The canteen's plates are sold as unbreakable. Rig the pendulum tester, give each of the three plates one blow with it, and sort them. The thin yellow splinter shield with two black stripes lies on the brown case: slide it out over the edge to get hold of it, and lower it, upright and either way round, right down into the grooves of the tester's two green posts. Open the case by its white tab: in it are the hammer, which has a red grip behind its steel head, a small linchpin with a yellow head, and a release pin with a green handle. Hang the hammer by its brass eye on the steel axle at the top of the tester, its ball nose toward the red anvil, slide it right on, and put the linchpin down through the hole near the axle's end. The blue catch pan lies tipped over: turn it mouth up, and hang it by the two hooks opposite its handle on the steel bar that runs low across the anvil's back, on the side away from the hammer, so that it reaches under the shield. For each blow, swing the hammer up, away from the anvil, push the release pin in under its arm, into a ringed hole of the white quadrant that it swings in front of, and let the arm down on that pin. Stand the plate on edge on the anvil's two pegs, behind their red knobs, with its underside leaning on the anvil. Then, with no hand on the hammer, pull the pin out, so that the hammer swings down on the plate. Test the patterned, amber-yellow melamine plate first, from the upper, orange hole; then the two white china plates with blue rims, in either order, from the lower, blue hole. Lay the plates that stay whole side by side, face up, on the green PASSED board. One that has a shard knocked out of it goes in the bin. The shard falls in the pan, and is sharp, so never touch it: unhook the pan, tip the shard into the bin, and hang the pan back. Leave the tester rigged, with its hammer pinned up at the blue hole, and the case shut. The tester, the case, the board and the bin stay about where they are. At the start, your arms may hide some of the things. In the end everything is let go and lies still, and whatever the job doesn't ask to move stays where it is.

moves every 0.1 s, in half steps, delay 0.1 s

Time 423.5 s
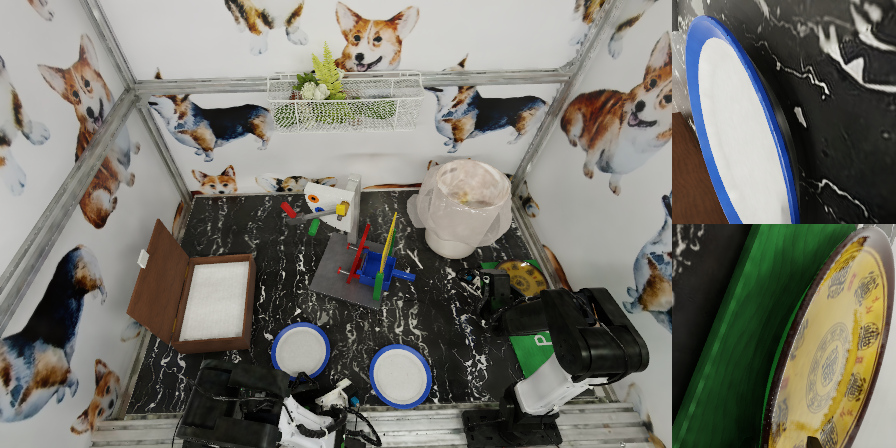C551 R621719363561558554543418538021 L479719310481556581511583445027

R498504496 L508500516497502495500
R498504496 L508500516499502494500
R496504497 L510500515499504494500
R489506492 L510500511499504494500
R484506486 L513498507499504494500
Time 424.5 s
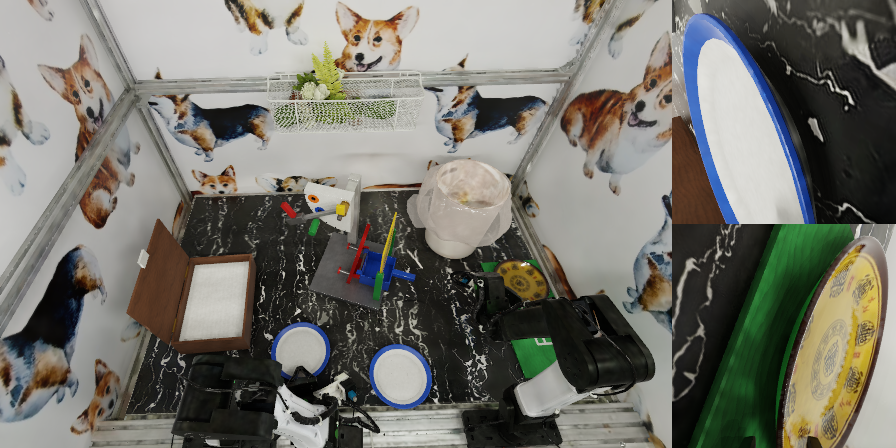C551 R616716361561556556542417537021 L479720313482556581510583444027

R486498473493502504500 L512496501499500494500
R487500475493502504500 L512496501499500494500
R487500475492502502500 L512496501499500494500
R486496478495500503500 L512496501499500494500
R484494479 L512496501499500494500
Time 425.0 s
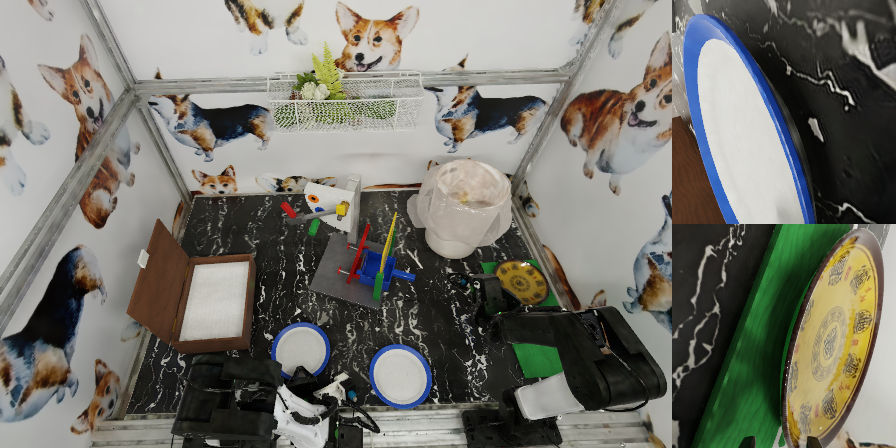C551 R614715358561558555543418538021 L479720313482557580510582444027

R489494483 L510498502499500494500
R493502486 L509498500
R495506487494502501500 L507500501
R496504488 L506500499
R495504491 L504500500
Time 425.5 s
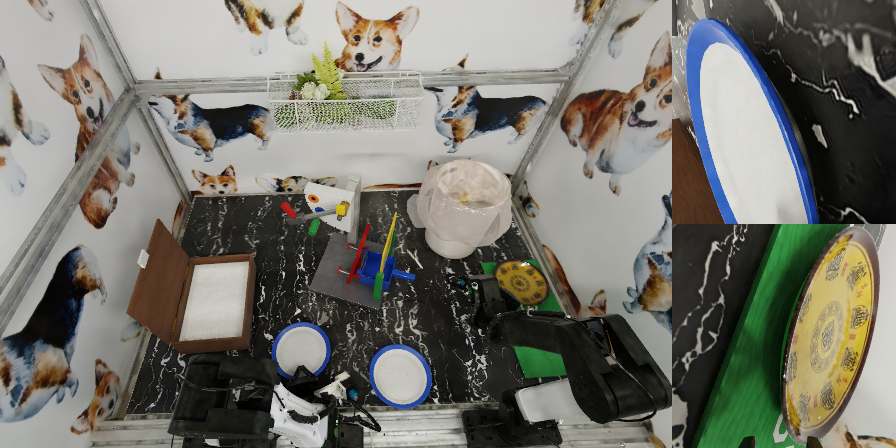C551 R613714357561557555543418538021 L479720314483557580511582444027

R495504494 L504500500
R495502496 L504500500
R494502497 L504498500
R494502497 L504498500
R495502496 L504498500
R494502497 L504498500
R494502497 L504498500
R494502497 L504500500
R495502498
R495502498
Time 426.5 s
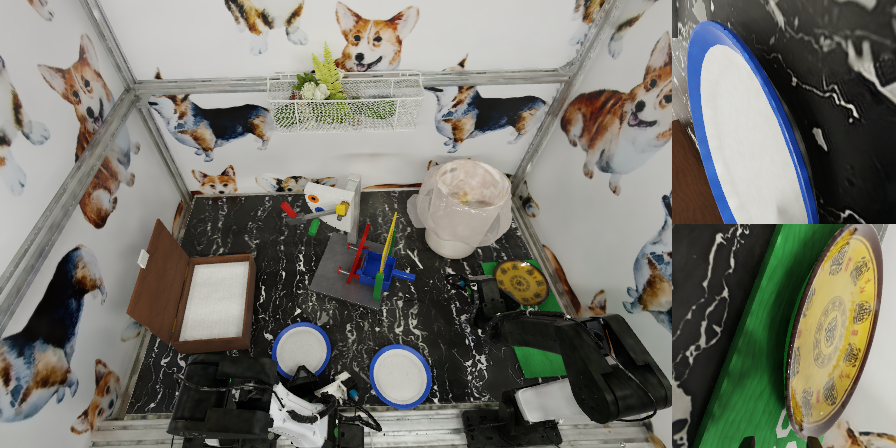C551 R613714356561558554543418538021 L480720314483557580512582444027

R495500498
R496500500
R496500500
R496498500
R496498500
R496498500
R496498500
R496498500 L500500500500500500473
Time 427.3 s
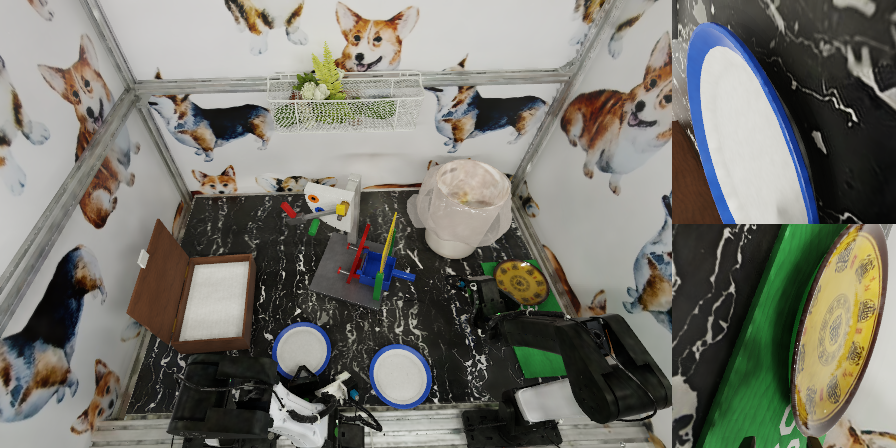C551 R613715355561558553543419539021 L480720314484557580512582444027

R495498503 L498500501501500502473
R496498505 L498500501501500502490
R496496505
R497496506
R497496506
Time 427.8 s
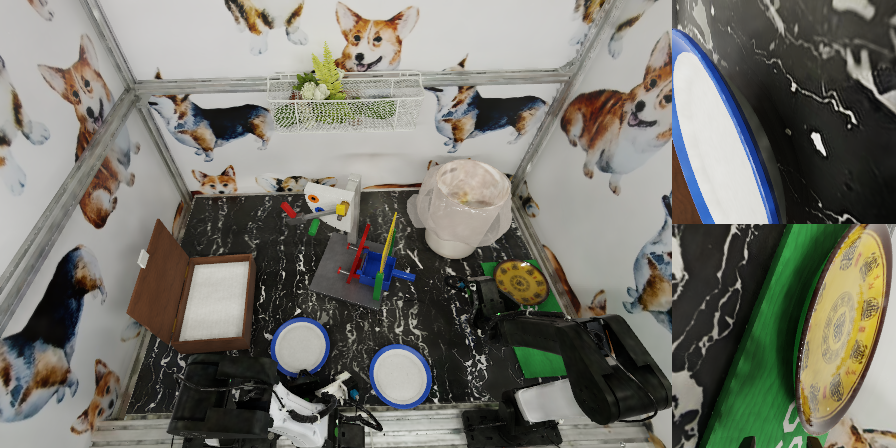C551 R613715355561559553544419540021 L480720314484557580513582444004

R497496506 L498490501
R497496506 L498482501
R497496506 L496474500
R497496506 L494468501
R497496506 L493474499
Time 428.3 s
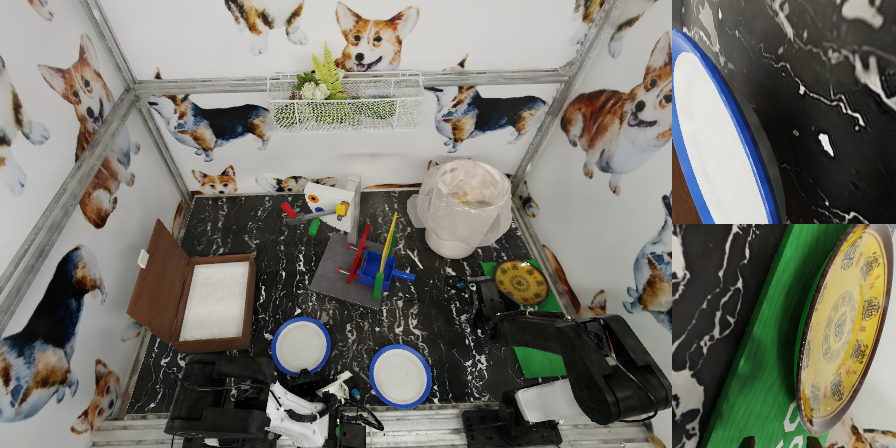C551 R613715355561559553544419540021 L481717313484558580513582444004

R497496506 L493482499
R498496505 L491490500
L494492501
L496494500
L496494500
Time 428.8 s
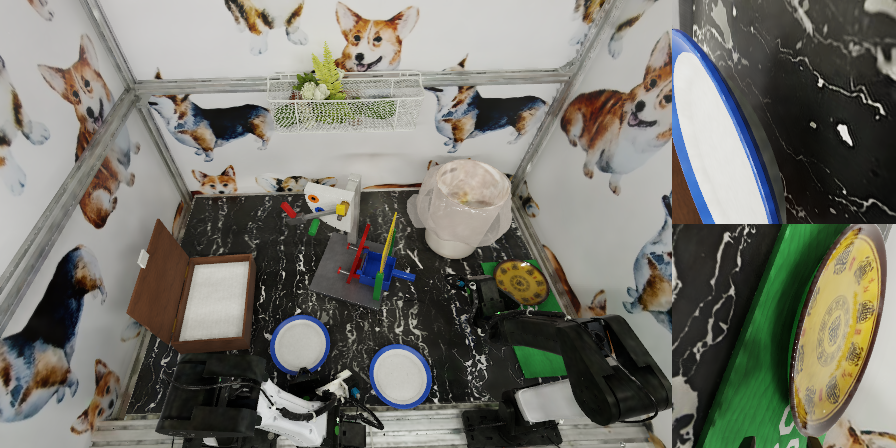C551 R613714356561559554544419539021 L480716314483557580512582444004

L496494500
L496494500
L496494500
L496494500
L496494500
L497496499
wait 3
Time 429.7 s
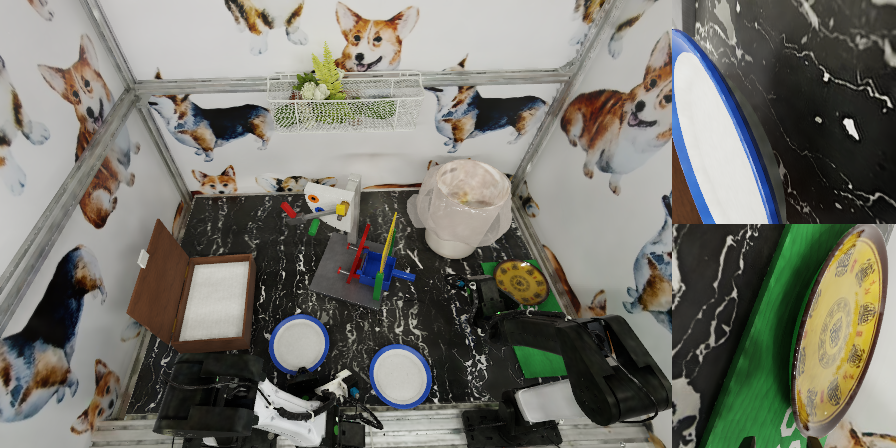C551 R613714356560559554544419539021 L480715314483557580512582444004

hold
R490494503505500506500 L500482500
R481488507510500511500 L501464502501500497496
R465474511523504522500 L507456510498500488496
R450468517531504529500 L513458516493500479496
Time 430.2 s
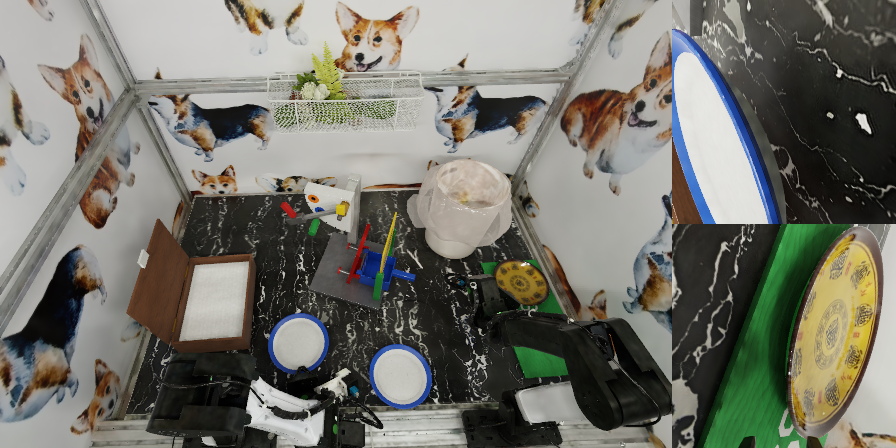C551 R611712357558559556547419536021 L481711314485558580515581444004

R443464516535506536505 L514464527491500471496
R442464514535508541505 L519468533489500465496
R441464513534510543500 L526476534488504459496
R440464511533510546500 L532484531487506457496
R441464508531510547500 L540488529485510454496
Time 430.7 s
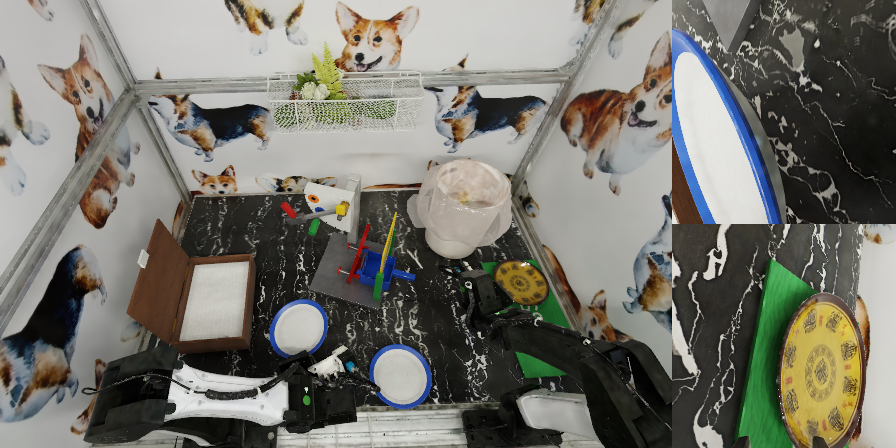C551 R599703360546556569565426517026 L481703321496564577537572442004

R440462506529510548500 L549488529486512451496
R440460506529510548505 L557484531488516447496
R438458507529510551505 L561480531491518444496
R440458506529512551505 L565474534494522440496
R440456506527510551500 L568466535497524438496
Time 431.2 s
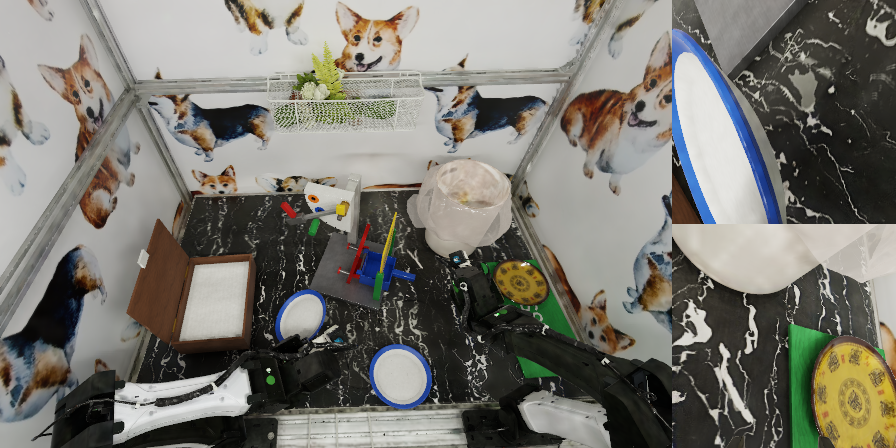C551 R588695362533553578584446502031 L483700327514568572556555438004

R441454508527510551500 L569458534499526437496
R441452508528510553500 L574452534503528436496
R439450509526510554500 L573446532504530435496
R439450509526510554500 L573440532509530435496
R439446509524510555505 L570438527512530440496
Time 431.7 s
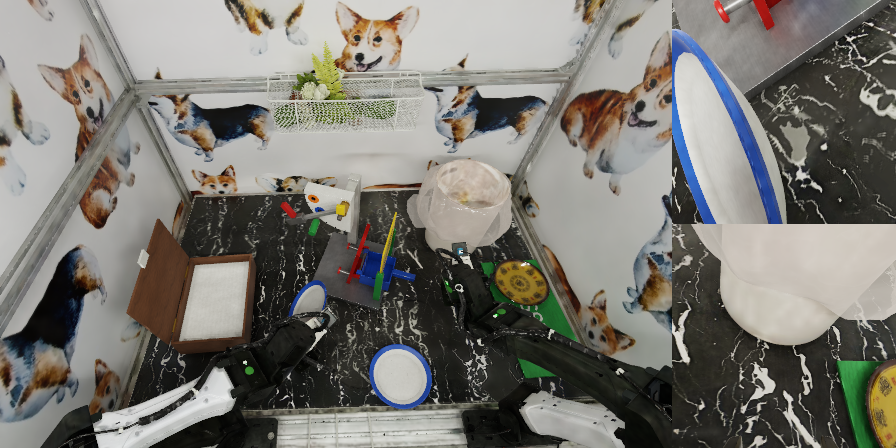C551 R576685364520548585596474492032 L486698333535564568567533434004

R440444511524510555505 L570434522513528443496
R440440511527510556500 L565434520514528450496
R440440511527510556500 L560434521516526453496
R441440513527512556500 L554434522517524455496
R442436514527514556500 L553438520516524458496
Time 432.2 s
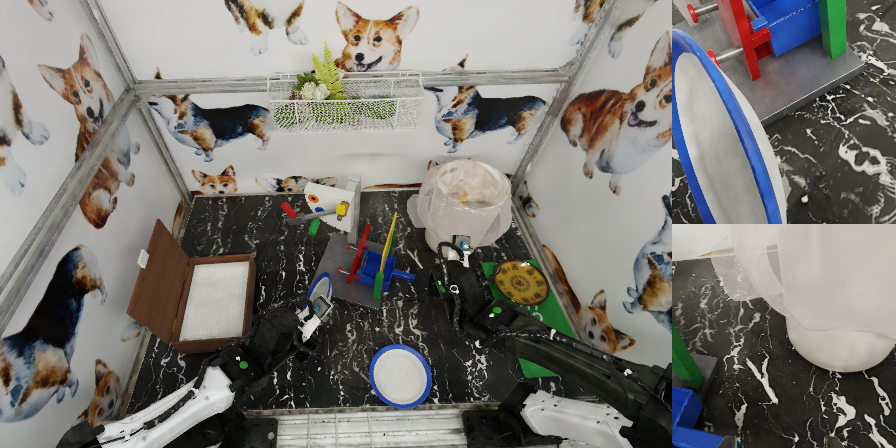C551 R563676364507541591599506489037 L490695337552556565568519429004

R443434516527514556500 L550436519516524458496
R445434515525514557500 L550434519518524457496
R447434514525514557506 L548432518518524457496
R447434514525516557506 L545432517520524456496
R446436512525516557500 L542428516521524458496
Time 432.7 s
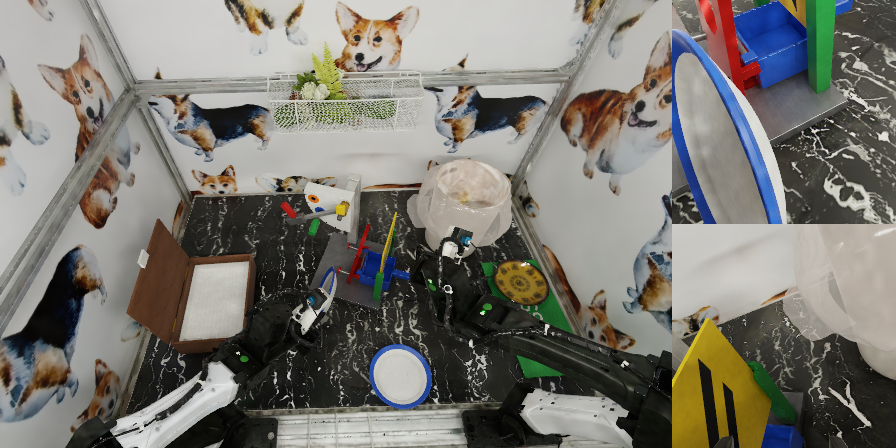C551 R551665366500531595591539488042 L493693340562549561567507426004

R447436512525516557500 L540426513521526458496
R449436511524516560500 L540426511523526461496
R451434510524514560500 L538426507523526461496
R451434510522514560500 L533434503525522469496
R452434507522514560500 L530438500525520474496
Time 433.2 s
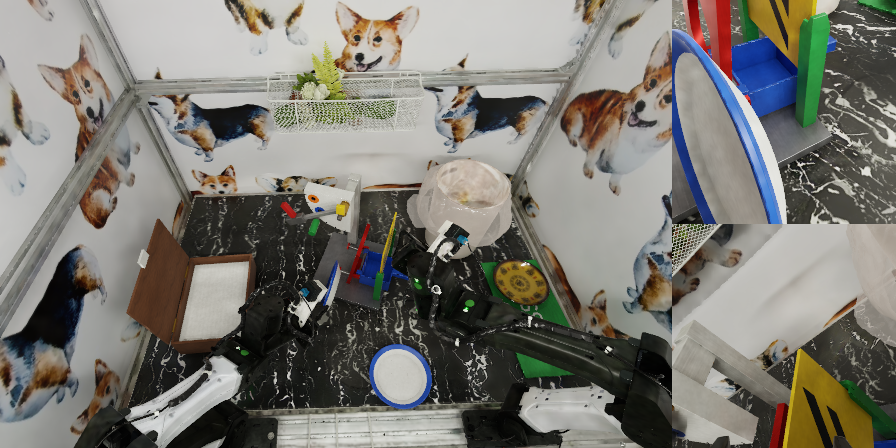C551 R540654368496518598573567490042 L495690342571540558564497423004

R451436505521514559500 L527442500525518478496
R451438505520514560500 L525446501522516482496
R453440504520512560500 L521450501521514484496
R453440504520512560500 L521452501521512484496
R454442502517510559500 L521452501522512486496
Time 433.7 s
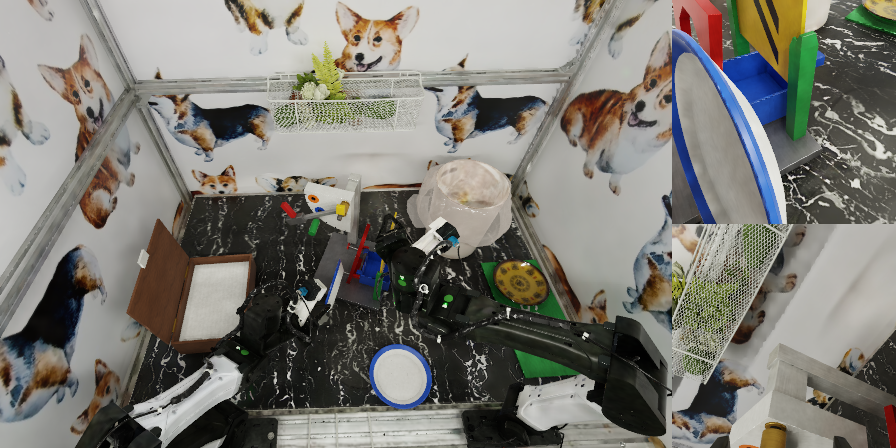C551 R529642369497506600546589497042 L496689342573537557563496422004

R452442503517510559500 L519452501522512486496
R451442501515508560500 L519452501522512486496
R451446501515508560500 L519452501522512486496
R451448501514506558500 L521452501522512486496
R451450501513504556500 L521452501522512486496
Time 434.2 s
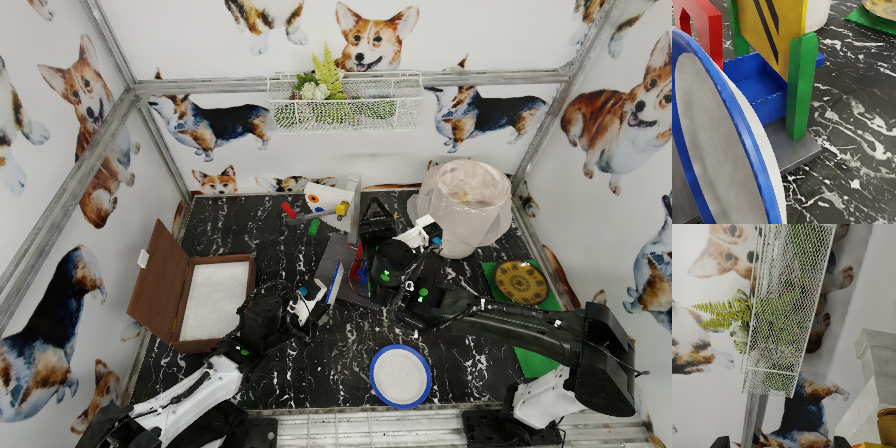C551 R519630369500495600513599505042 L496689342573537557563496422004

R450452499513504556500 L519452501522512486496
R448452500513502556500 L519452501522512486496
R447456498513500556500 L521452501522512486496
R448458500512498554500 L521452501522512486496
R450462499512498553500 L519452501522512486496
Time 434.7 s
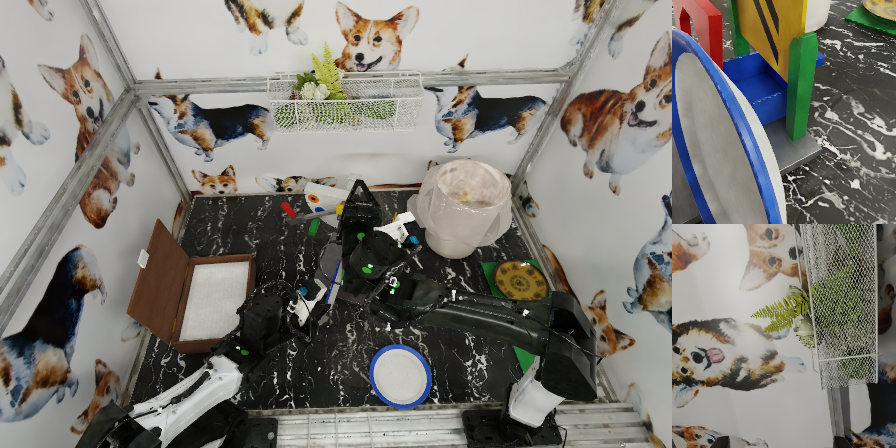C551 R509618370504486599478596514042 L496689342573537557563496422004

R453468497509498547500 L519452501522512486496
R461482498506498537500 L521452501522512486496
R465492498505498531500 L519452501522512486496
R468498499504498525500 L519452501522512486496
R468502499505498522500 L521452501522512486496
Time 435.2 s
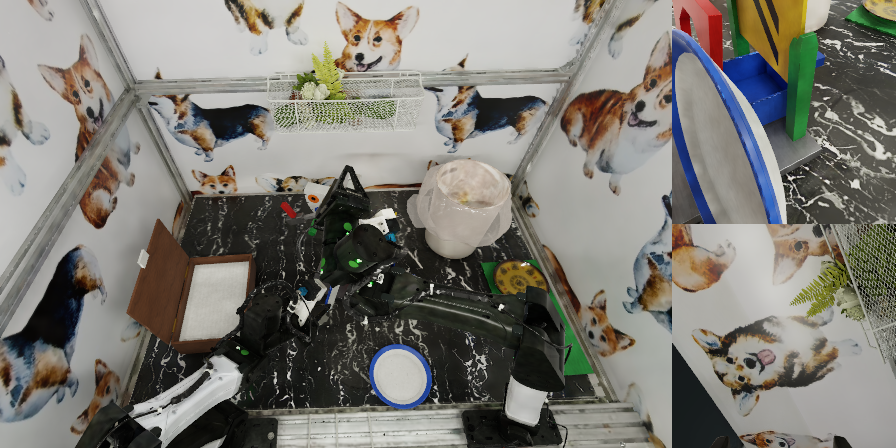C551 R504610370507481598453586520042 L496689342573537557563496422004

R470504498503496519500 L519452501522512486496
R471506497503496514500 L519452501522512486496
R472506499502496512500 L519452501522512486496
R470508498502496512500 L519452501522512486496
R468510499502496512500 L519452501522512486496
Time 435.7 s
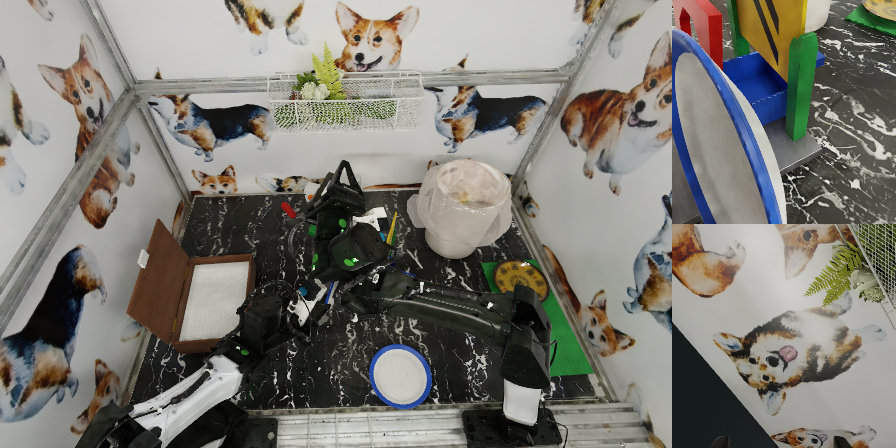C551 R502606370509479597443579522042 L496689342574537557562496422004

R470516500499498507500 L519454501520512487496
R475520499 L515460503519508488496
R478522500 L509466504518506491496
R479522499 L507470505516504492496
R478522500 L505472506514502493496
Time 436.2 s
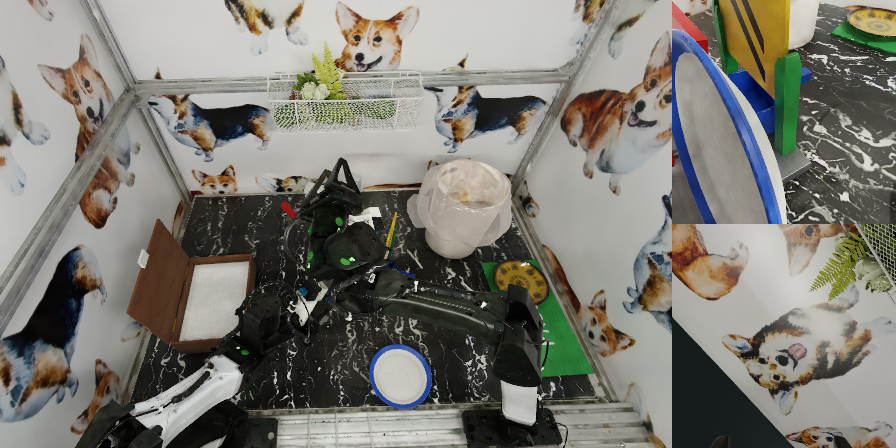C551 R501605370510479597439576523042 L498687341577532555559496419004

R478524500 L505472506515502494496
R478524500 L505472506513502495496
R478524500 L504472507513502495496
R478524500 L504472507513502495496
R478524500497498495500 L505472506513502495496
R479522499 L505472506513502495496
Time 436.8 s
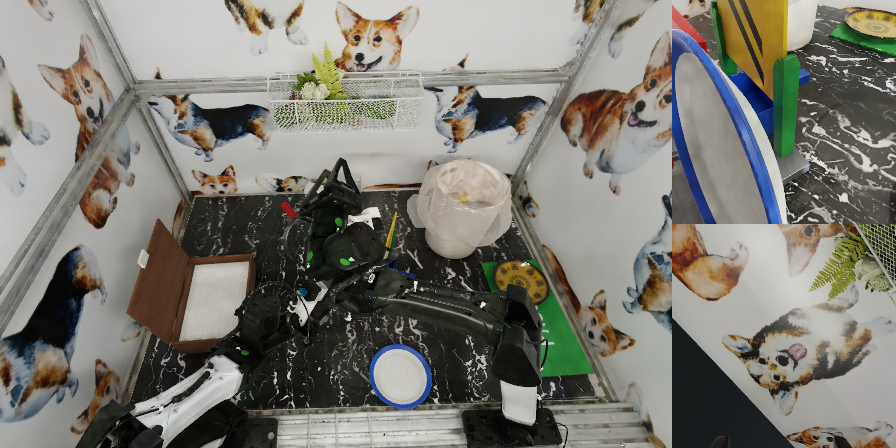C551 R500606370509479597439576522042 L498686341577532555559496419004

R487514500 L505472506513502495496
R493506499 L505472506513502495496
R496504500 L505472506513502495496
R496506500 L505472506513502495496
R496506500 L505474506512500494496
R496506500 L504476507511500494496
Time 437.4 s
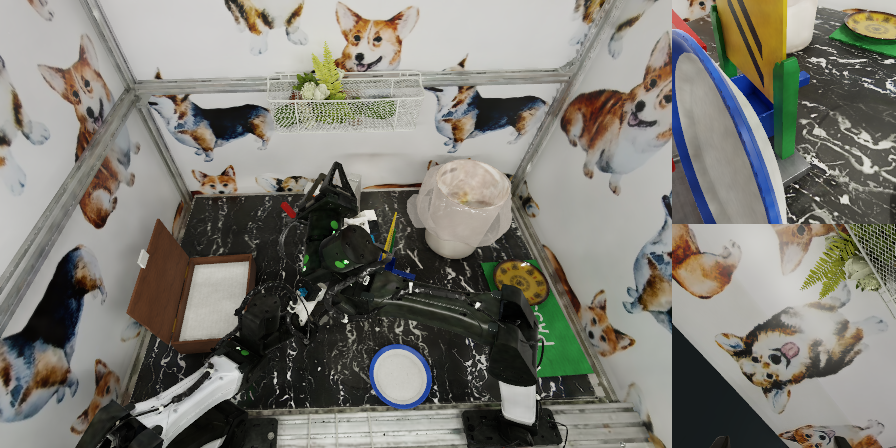C551 R499607369509480597440577522042 L498685342578530555558498419004

R496506500 L503482505507500496496
R496506500 L501490502
R496506500 L501492502
R496506500 L501492502
R496506500 L501492502
R496506500 L501492502
R496506500 L501492502
R496504500 L501492502
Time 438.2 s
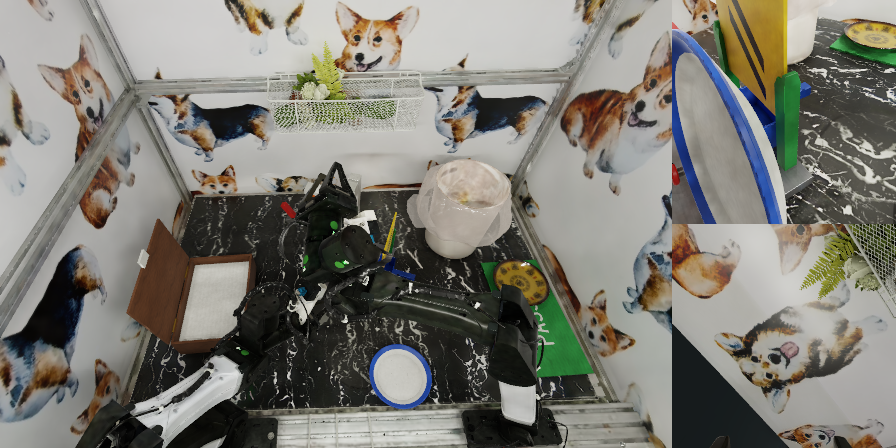C551 R498608369509480598440577521042 L498684342578528556558499419004

L501492502
L501494502
L501494502
L501494502
L501496502
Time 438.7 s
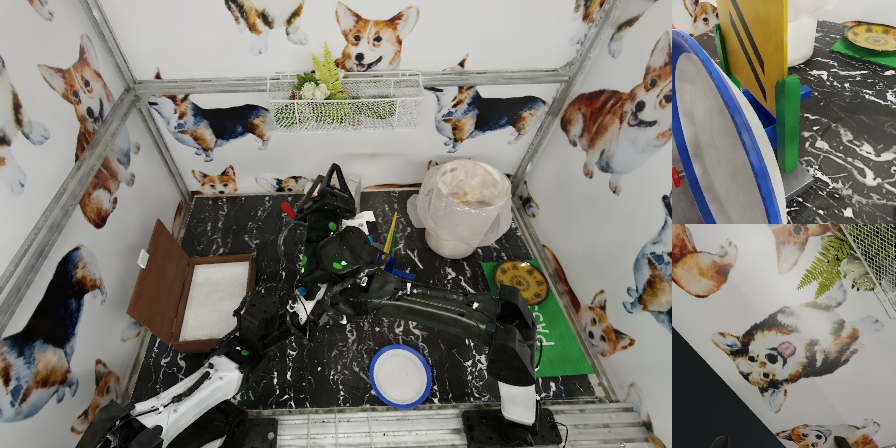C551 R498608369509480598440577521042 L498683342578527556558500419004

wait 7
L506494511
L508490520501502502496
L513488534
L512490541
L517496550499502503496
L521500557496502502496
L523500562
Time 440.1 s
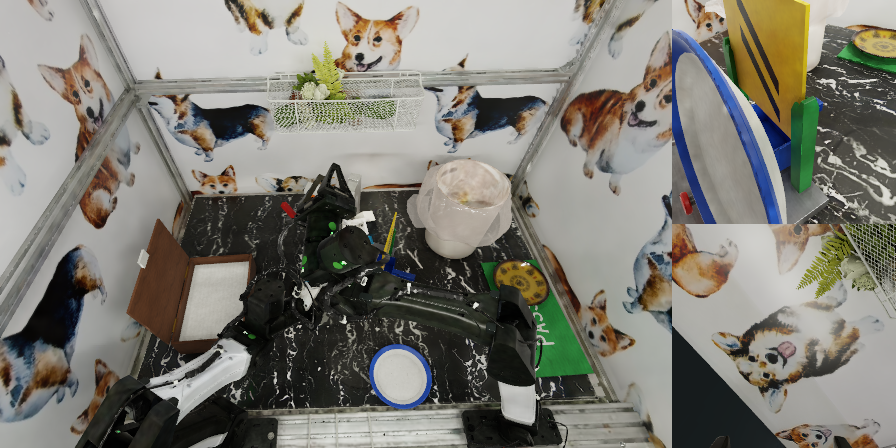C551 R498608369509480598440577521042 L502682351578529555558500418004

L522498560496502502496
L521500557
L520500555
L520508551496500502496
L516510544
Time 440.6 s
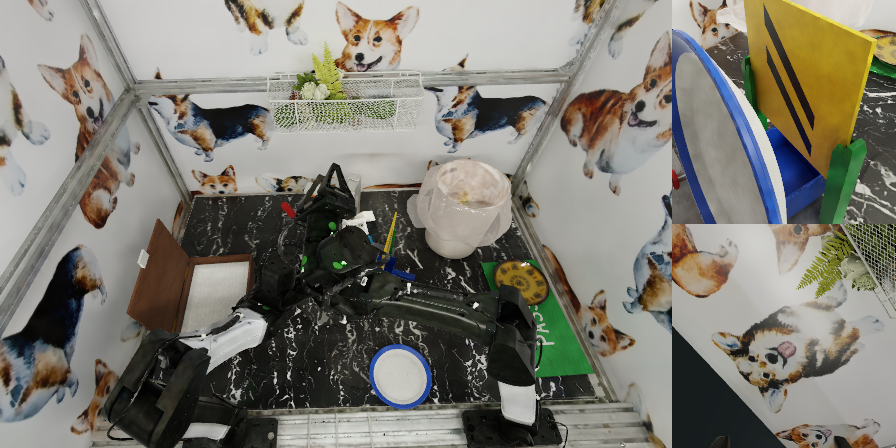C551 R498608369509480598440577521042 L506681364578530555557499418004

L512510532
L507514526
L505518522
L504520521
L504518516
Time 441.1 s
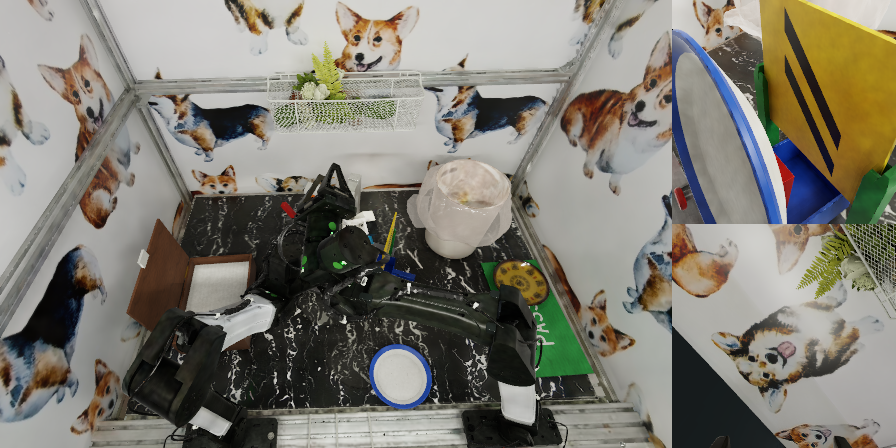C551 R498608369509480598440577521042 L508682369578531555558499418004

L502516512502502499496
L502516512
L502520512
L501520511502500499496
L502514508
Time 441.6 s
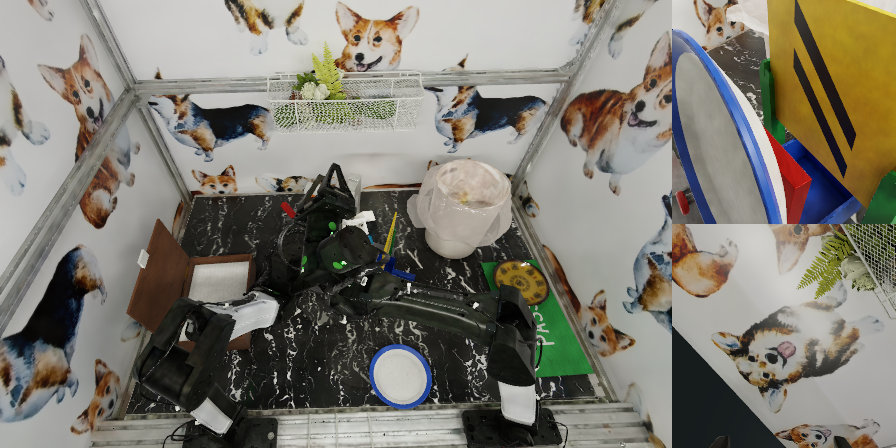C551 R498608369509480598440577521042 L509685371578530554557500418004

L500510504
L499510503
L498512501
L498514501
L497516499
